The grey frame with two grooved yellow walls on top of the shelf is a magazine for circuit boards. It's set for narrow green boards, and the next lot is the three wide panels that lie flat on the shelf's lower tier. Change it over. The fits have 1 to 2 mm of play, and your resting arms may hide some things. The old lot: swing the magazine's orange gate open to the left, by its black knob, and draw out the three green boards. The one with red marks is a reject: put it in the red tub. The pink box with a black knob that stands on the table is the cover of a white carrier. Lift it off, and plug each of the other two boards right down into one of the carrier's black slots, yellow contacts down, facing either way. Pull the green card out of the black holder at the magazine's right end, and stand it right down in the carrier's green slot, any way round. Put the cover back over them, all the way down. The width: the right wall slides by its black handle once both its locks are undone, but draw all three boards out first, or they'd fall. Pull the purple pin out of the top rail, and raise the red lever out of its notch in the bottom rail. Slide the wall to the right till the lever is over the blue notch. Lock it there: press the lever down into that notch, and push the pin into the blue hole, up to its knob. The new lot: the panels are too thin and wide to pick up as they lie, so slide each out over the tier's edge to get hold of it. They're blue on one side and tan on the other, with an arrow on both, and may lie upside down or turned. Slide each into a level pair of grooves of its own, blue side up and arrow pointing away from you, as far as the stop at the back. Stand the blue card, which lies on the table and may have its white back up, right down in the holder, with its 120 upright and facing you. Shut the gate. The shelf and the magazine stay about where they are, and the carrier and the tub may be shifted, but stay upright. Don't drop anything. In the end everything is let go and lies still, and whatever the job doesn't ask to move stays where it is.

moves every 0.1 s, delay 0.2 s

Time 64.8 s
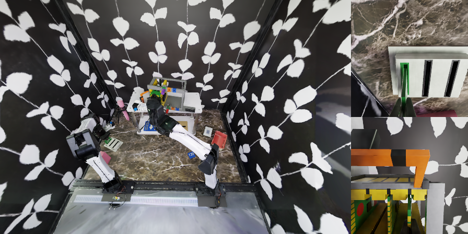C550 R470606382486500599500400500003 L366708366500600501591500459003

R496501465 L500504501
R497501470 L500504501
R499500479 L500504500
R499500481 L500504501
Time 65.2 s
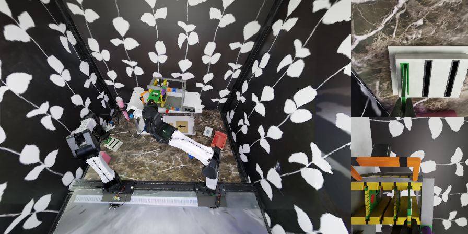C550 R468606371487500599500400500003 L366708366500600501591500459003

R499500482 L500504501
R499500481 L500504500
R499500482 L500504501
R501498484 L500504500
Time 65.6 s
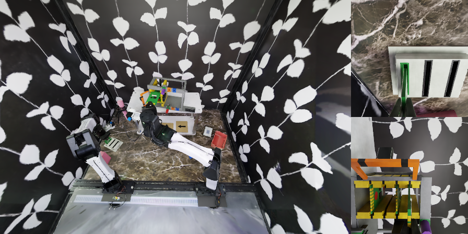C550 R466606367487500599500400500003 L366708366500600501591501459003

R502497484 L500504500
R505493484 L500504500
R507491487501501503498 L500504500
R508489489501502503498 L500504500
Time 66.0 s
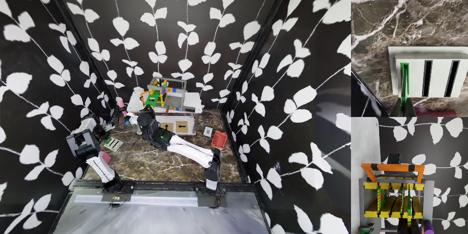C550 R464609363485501599498400501003 L366708366500600501591501459003

R510487492501502504498 L500504500
R510486492501502504498 L500504500
R509485492502501504498 L500504501
R509484492502501505498 L500504500
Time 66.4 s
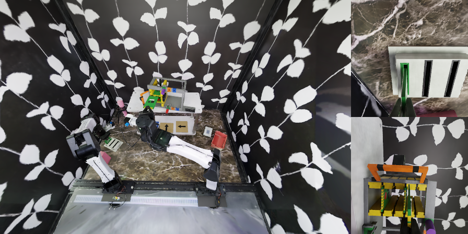C550 R464610362486502599497400502003 L366708366500600501591501459003

R509484493502501505498 L500503500
R508487495502501504498 L500504500
R504493498501501503498 L500503501
L500504500
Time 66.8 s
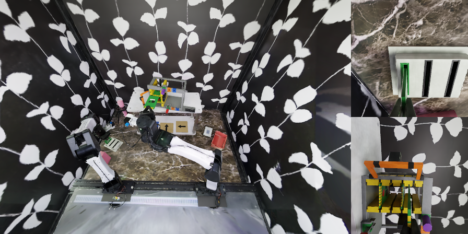C550 R465607361486501599499400501003 L366708366500600501591501459003

R497502501 L500504500
R497503501 L500504500
R497503501 L500503500
R497502501 L500504500
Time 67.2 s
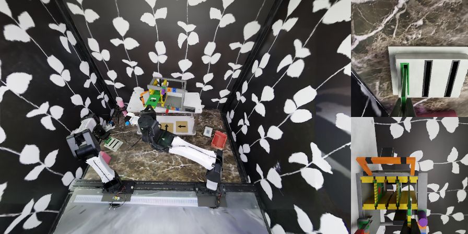C550 R467605360487500599501400500003 L366708366500600501591501459003

R497503501 L500504500
R497502501 L500504500
R497503501 L500504500
R497502501 L500504500
R497502501 L500504500
R497502501 L500500500
R498503500 L500496500
R499503500 L500493501
L501490502
L500492504
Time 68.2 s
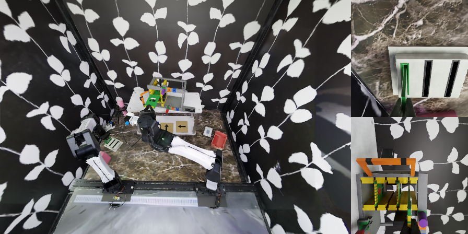C550 R466605360487500599501400500003 L366708366500600501591501459003

L500495505
L500496504
L500495504
L500494503
L500493502
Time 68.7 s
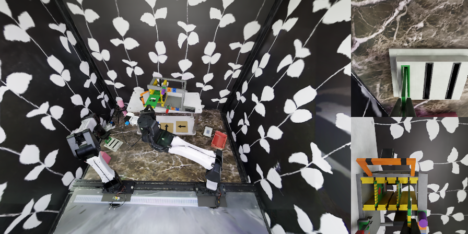C550 R466605360487500599501400500003 L366708367500600501591501458003

L500492502
L500492502
L500492502
L500494501
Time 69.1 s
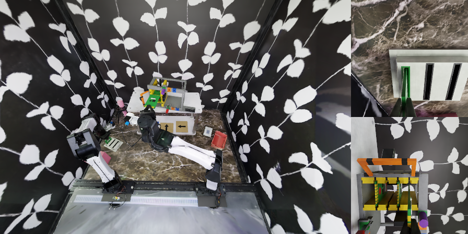C550 R466606360487500599501400500003 L366708367500600501591501458003

L502498498
L503501496
L502501497
L501501499
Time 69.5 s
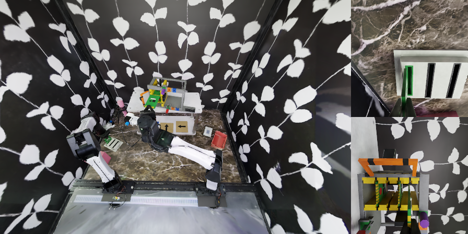C550 R466606360487500599501400500003 L366706368499600502591501459003

hold
hold
hold
hold
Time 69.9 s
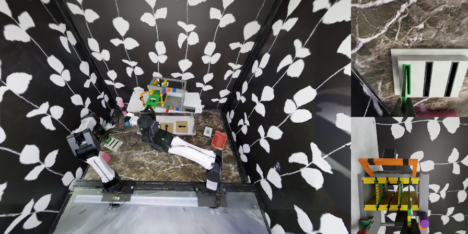C550 R466606360487500599501400500003 L366707367500600501591500458003

L500502500
L500503500
L501505500
L501507499500501500498
L501507499
L500506499
L500505500
L500505500
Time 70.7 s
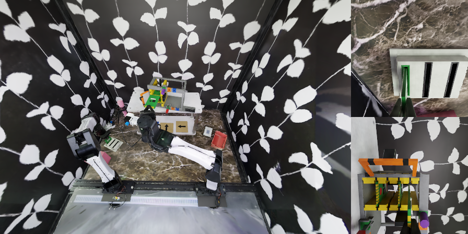C550 R466606360487500599501400500003 L366707367500600501591500458003

L500505500
L500505500
L500504500
L500503500
hold
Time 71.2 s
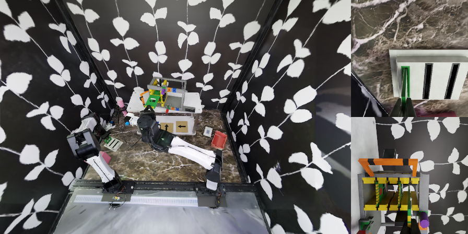C550 R466606360487500599501400500003 L366708367500600501591500458003

hold
hold
hold
L500501500
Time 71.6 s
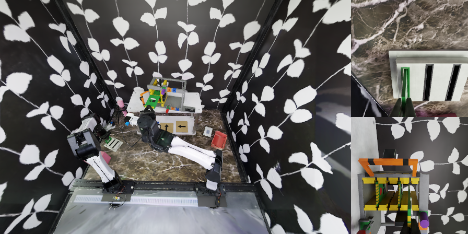C550 R466606360487500599501400500003 L366709367500600501591500458003

L500502500
L500505500
L500507500
L500508500
L499508500
L500505500
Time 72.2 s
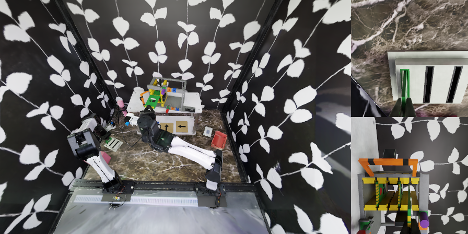C550 R466606360487500599501400500003 L366710367500600501591500458003

L500503500
L499502500
L499502500
L499502500
L500502500
L499502500
L500502500
L500502500
L500502499
L500502499
L500502499
L500502499
R506497487501494504498 L500502499500500499516
R512496473502489509498 L500502499500500499516
R511492473502489510498 L500501499500500500512
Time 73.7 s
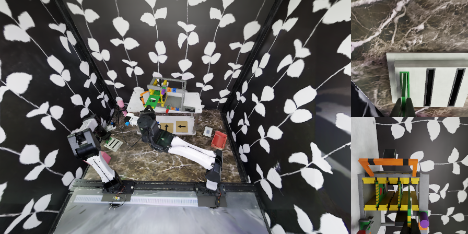C550 R466607360487500599501400500003 L366711367500600501591500458004

R514485470503487514498 L500496501
R515488470503485515498 L499494501
R509497478502488510498 L498494501
R509495478502486510498 L498482500
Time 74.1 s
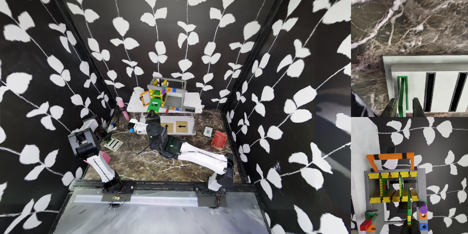C550 R472607351476498597507400500003 L367714367501600500591499458018

R510494477502483512498 L499470500
R515500476502479512498 L507458501504499498500
R518496478502476514498 L516451500508498495500
R522493490502481514498 L528452495512496492539
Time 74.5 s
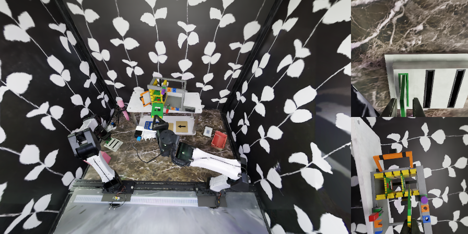C550 R478608343464495593514401501003 L367711367501600501591499458018

R525495501502487512498 L536456492516495491539
R520498507501492509498 L535467491514495491520
R507500504493492518498 L538473492514496489500
R497499501485491528498 L538475495514496488500
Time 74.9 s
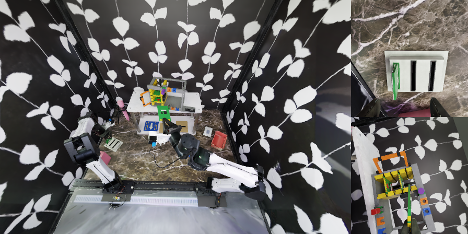C550 R488607340451489586526403502003 L373697365506599513591499459056

R493499500480491533498 L537477494513496488500
R494499501477491538498 L538472495514497487500
R495499502475491541498 L540471495514497485500
R496499503475492539498 L538473495513498485500
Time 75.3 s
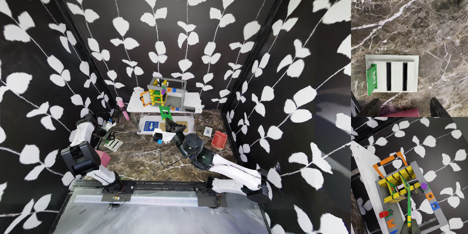C550 R490608340448488584547414517003 L383691361516596524592494461056

R496499503474492541498 L540473494513498484500
R497499503473493543498 L541472493512499483500
R497499503475493540498 L538473493511500484500
R498499503474493541498 L539472492510501483500
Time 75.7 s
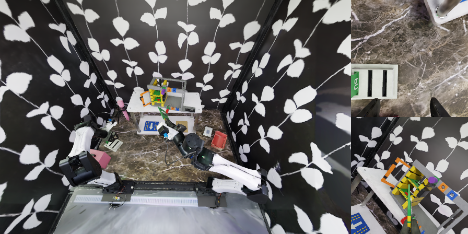C550 R490608339447488584573444539003 L394683358528589536591487461056

R498499504472493543498 L541472490509502481500
R497499503474493540498 L539475489507502482500
R497499503474493541498 L541473489507503481500
R497499503472493543498 L542472488507504480500
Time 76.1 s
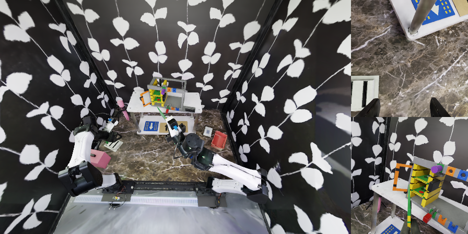C550 R489608339447488584584488552003 L404676355540580544588478458056

R497499504475493539498 L538474489505504481500
R498499504474493540498 L539472489505505480500
R498499504474493541498 L540471488504506479500
R497499503475493539498 L538472488503506479500
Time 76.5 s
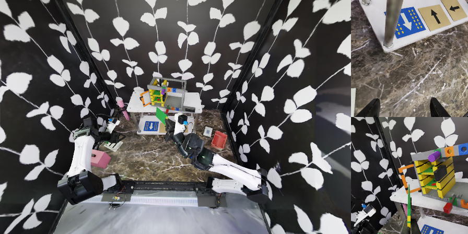C550 R489608339446488584577534554003 L415668352554570547582468453056

R507506495483490528498 L539471487503507479500
R517514487490486519498 L539470487502508479500
R521515484496485511498 L535473488502508482500
R522512480500483509498 L534472489502508482500
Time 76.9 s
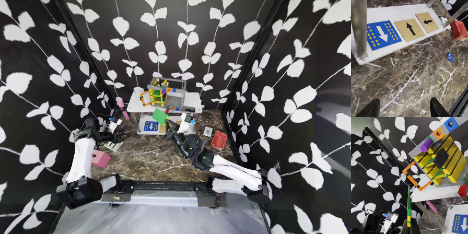C550 R491610338445488582556568548003 L425661349568558545572456446056

R518514477501481506498 L535470489502509482500
R512518479501482503498 L532472490502509484500
R512519478501480503498 L533470491502510484500
R514520476501479503498 L533469491502511483500
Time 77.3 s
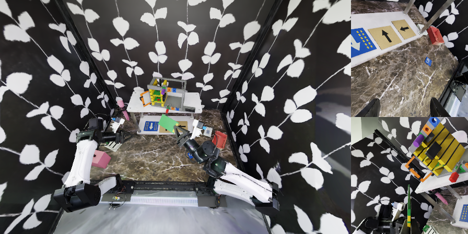C550 R502614332436482575540575553003 L435654345580546538560446440056

R510522479501481501498 L530471492502510485500
R508521477501480500498 L531469491502512485500
R508519476501479500498 L533467490502513485500
R507517480500482500498 L528471491502512487500
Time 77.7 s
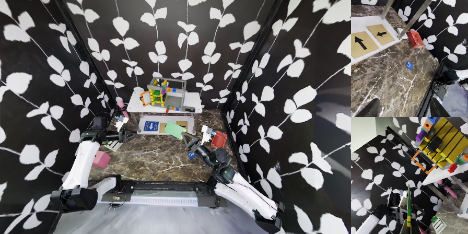C550 R510619326428476564528575560003 L445648342589535529545439435056

R498511484499485499498 L529469490501513487500
R491506488499488498498 L531467489501514487500
R491504493500492498498 L528470490501513488500
R495503498500496498498 L528469490501514488500
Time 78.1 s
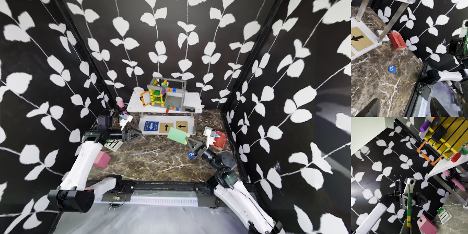C550 R514623322421474555519575563003 L455641339595525516529433431056

R496503501 L529468489500516489500
R497503502 L526473490500515491500
R498502503 L527471490500516491500
R498502503 L528465489501516490500
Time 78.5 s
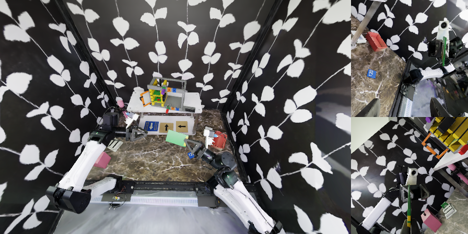C550 R513623320418474551516575564003 L464635335599516501512429430056

R499501503 L525466488502515491500
L523467491503513492500
L521469493503511493500
L522471493503510494500
